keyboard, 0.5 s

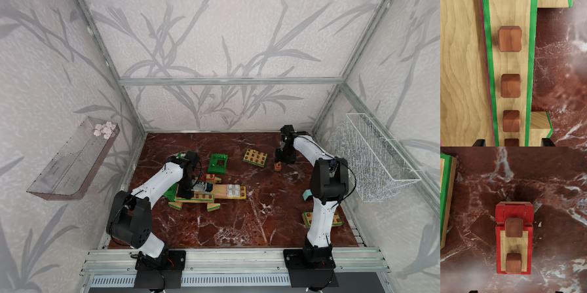R 328 808 562, 2 99 17, 99 1 -13, 52. L -151 788 368, 0 100 0, -4 0 -100, 37. Camera 886, -1 77 64, 100 1 0

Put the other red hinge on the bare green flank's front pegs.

R> x1 L> d1 x1
